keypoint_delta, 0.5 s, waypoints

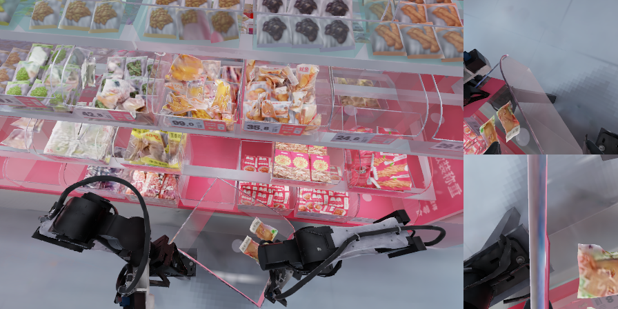R 159 778 93, -12 99 -4, -85 -8 53, 4. L -122 598 45, 61 68 -41, -79 50 -35, 51. Camera 1025, 2 85 53, 100 -2 0

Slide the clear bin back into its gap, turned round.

R495498505494501524502499521 L509509497477508494490518502
